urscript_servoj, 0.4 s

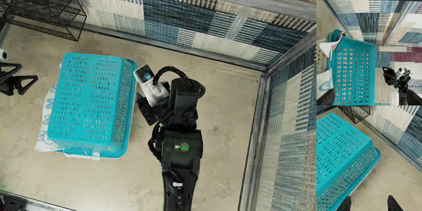R joints 9 105 109 -49 -31 -28, 466 -147 286, 51 59 -62, 75 -66 -1, 49. L joints 14 105 54 48 68 -86, 451 252 205, 59 -81 -4, 2 -3 100, 93. Camera 304 -216 866, 22 5 -97, 24 -97 0
servoj([0.1575, 1.8317, 1.8999, -0.8632, -0.5372, -0.4847]) # right
rq_move(122) # right
servoj([0.2365, 1.8284, 0.9347, 0.8293, 1.1804, -1.4972]) # left
rq_move(3) # left

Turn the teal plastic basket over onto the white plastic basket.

halt
